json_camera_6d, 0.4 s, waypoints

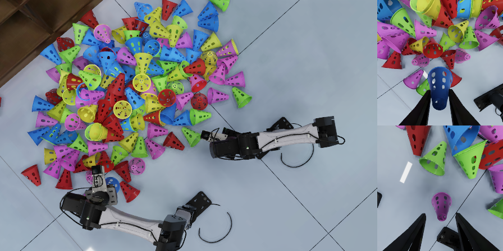R 130 65 1390, -26 -3 97, 31 -95 6, 57. L -300 229 1305, -3 -21 98, 99 -13 0, 34. Camera 1499, 0 -5 -100
{"right": {"position": [0.130, 0.065, 1.390], "rotation": [-0.914, -0.317, -0.253, 0.312, -0.948, 0.059], "gripper": 0.057}, "left": {"position": [-0.300, 0.229, 1.305], "rotation": [-0.131, -0.968, -0.212, 0.991, -0.135, 0.004], "gripper": 0.034}}

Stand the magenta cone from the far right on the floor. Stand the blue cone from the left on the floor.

{"right": {"position": [0.130, 0.063, 1.380], "rotation": [-0.910, -0.305, -0.282, 0.304, -0.952, 0.049], "gripper": 0.058}, "left": {"position": [-0.300, 0.227, 1.309], "rotation": [-0.125, -0.968, -0.217, 0.992, -0.126, -0.009], "gripper": 0.023}}
